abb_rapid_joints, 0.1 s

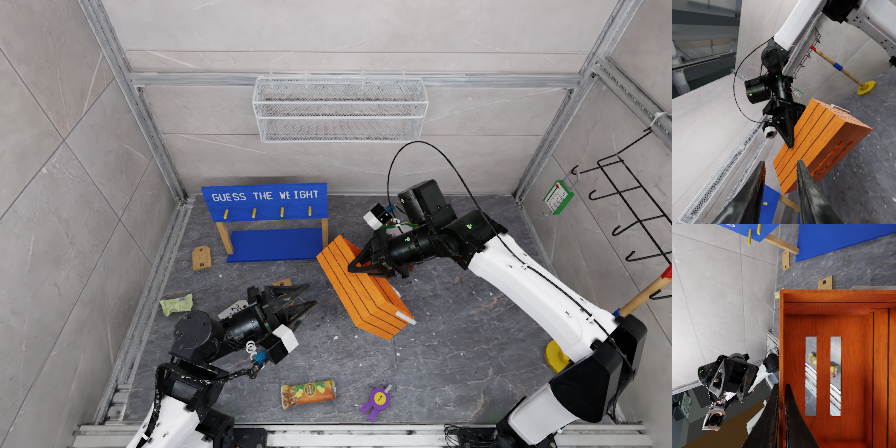R joints 36 92 92 -51 -41 44, 265 20 295, 1 82 -57, 11 -57 -81, 3. L joints -20 34 21 24 45 47, 184 111 326, 40 -90 17, -46 -36 -81, 30. Camera -121 65 891, 64 -1 -77, -1 -100 1
T_ROB_R: MoveAbsJ [36.0,92.1,92.2,-50.5,-41.0,44.4], vmax, fine, tool0;
T_ROB_R: g_MoveTo 2.9;
T_ROB_L: MoveAbsJ [-20.1,34.0,21.4,24.3,44.7,47.2], vmax, fine, tool0;
T_ROB_L: g_MoveTo 30.0;

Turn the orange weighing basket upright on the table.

T_ROB_R: MoveAbsJ [36.7,89.4,87.0,-50.3,-36.2,28.2], vmax, fine, tool0;
T_ROB_R: g_MoveTo 0.0;
T_ROB_L: g_MoveTo 28.7;
